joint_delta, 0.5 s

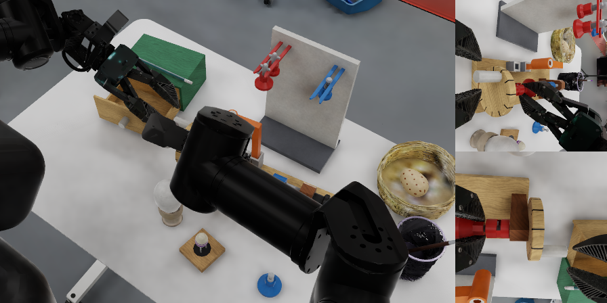R joints -75 -24 96 -106 -20 62 15, 508 43 100, 47 30 -83, 84 13 53, 19. L joints -60 53 -78 -66 47 -9 -59, 519 185 127, 13 -84 -53, -99 -15 1, 39. Camera 18 -325 967, 47 34 -81, 59 -81 0

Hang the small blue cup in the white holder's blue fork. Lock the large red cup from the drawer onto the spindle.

R500500500500500500500481 L505480496501494504518501
